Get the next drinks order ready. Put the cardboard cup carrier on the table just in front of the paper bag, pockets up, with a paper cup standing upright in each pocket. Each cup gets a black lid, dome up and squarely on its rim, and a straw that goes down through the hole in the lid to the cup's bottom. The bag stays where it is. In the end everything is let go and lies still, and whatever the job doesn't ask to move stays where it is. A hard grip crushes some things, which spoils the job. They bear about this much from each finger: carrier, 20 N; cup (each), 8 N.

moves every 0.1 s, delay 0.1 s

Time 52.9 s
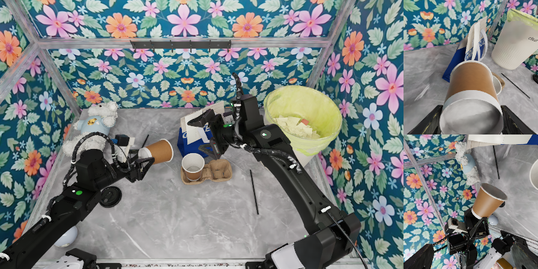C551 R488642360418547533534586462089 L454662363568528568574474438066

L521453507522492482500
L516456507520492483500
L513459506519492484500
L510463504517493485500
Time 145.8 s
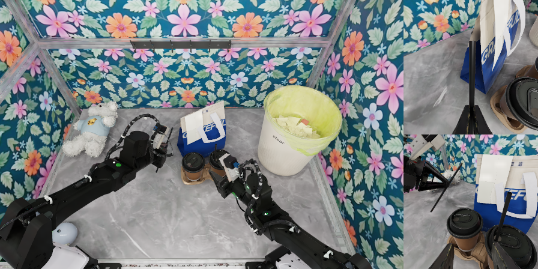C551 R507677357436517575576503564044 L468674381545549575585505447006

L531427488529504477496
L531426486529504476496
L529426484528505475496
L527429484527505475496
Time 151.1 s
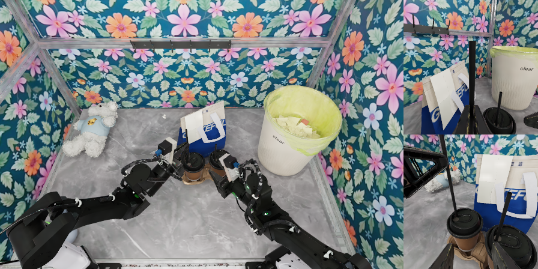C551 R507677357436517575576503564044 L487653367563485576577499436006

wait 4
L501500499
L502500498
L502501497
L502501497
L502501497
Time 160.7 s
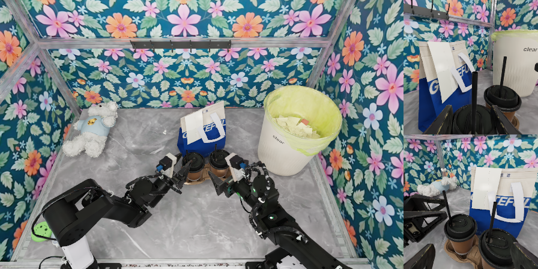C551 R513669356440509579580501561088 L485671366563484576577500436046

R534493490499510500500 L491496489
R534495489498509500500 L490495489498498501500
R533494489498508500500 L490496489
R535488488499509501500 L482488493500496500500
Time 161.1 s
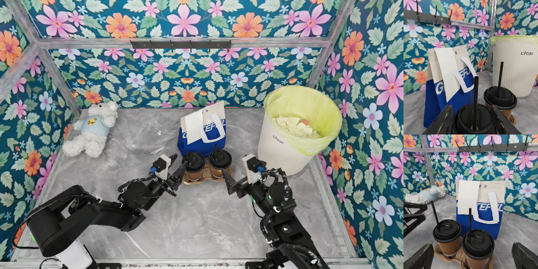C551 R525661353450503586586500551090 L481667362562483577578500437046

R537483487500509502500 L476484496501494499500
R535483490499510502500 L470479500502493498540
R529484492500509502500 L467476505503491497540
R520489494499506502500 L470479507503492498527
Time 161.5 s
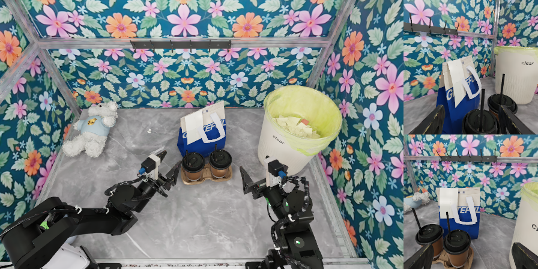C551 R539655350463498593593499537090 L474658360558477578580499441074

R510495496498503502500 L475484507502493499507
R504496497 L479489507501494500500
R499495497 L482492506500494500500
R498494496 L486495505499495501500
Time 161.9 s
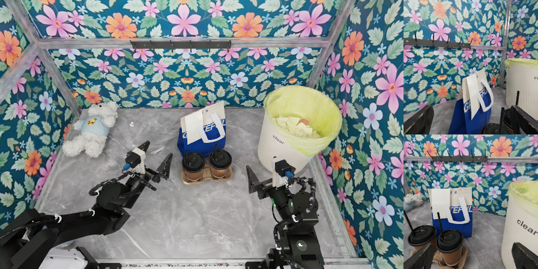C551 R543655349468499595595500532090 L464649362550470581585499447090

R499493496 L490498504499497501500
R499492497 L492499505499497501500
R499493497 L493500505499497501500
R499497499 L495500504
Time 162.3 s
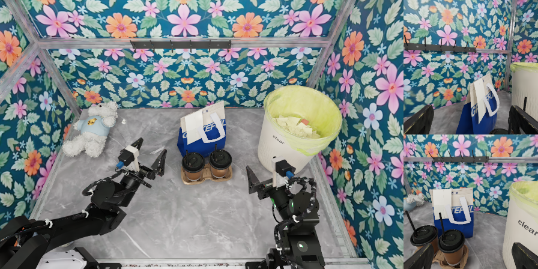C551 R543653348467498594594501533090 L460646362546469583587499451090

L494498504499498500500
L494497504500498500500
L495497504
L497498504499498500500
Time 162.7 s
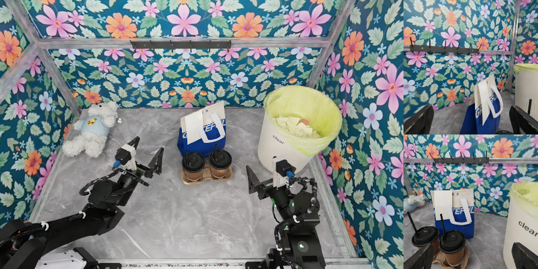C551 R542653348467498594594501533090 L457644363544468584588499453090

L499499503
L501500503
L501500503
L502500503
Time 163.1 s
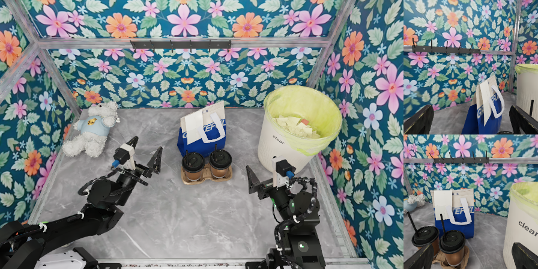C551 R542653348467498594594501533090 L457644363544468584588499453090

L502499503
L501498502
L502498502
L501499501
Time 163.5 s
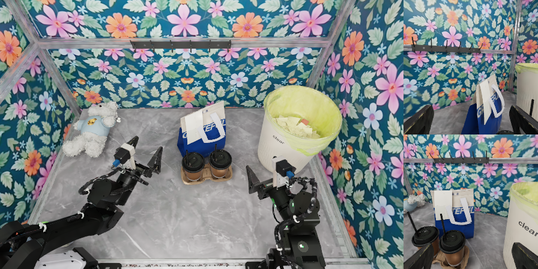C551 R542653348467498594594501533090 L457644363544469584588499453090

hold
hold
hold
hold
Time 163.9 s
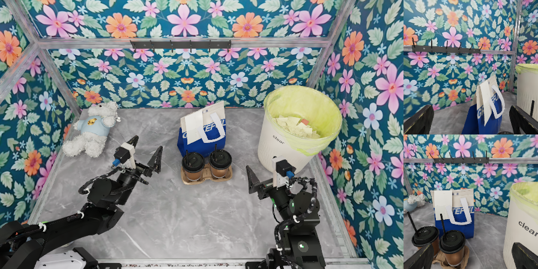C551 R542653348467498594594501533090 L457644364544468584589499454090

hold
hold
hold
hold
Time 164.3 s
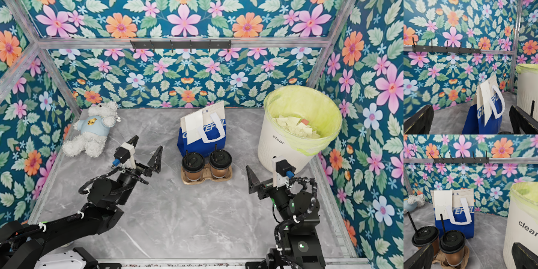C551 R542653348467498594594501534090 L457644364543469584589499454090

hold
hold
hold
hold
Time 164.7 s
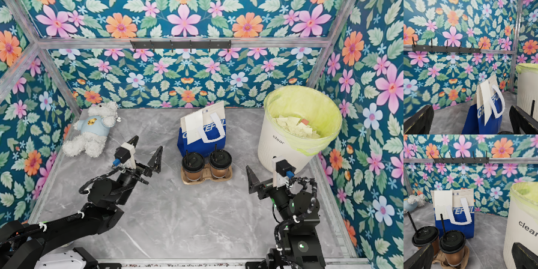C551 R542653348466498594594501534090 L457644364543469584589499454090

hold
hold
hold
hold
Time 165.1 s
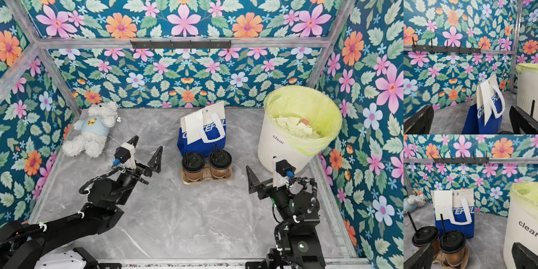C551 R542653348466498594594501534090 L457644364543469584589499454090

done
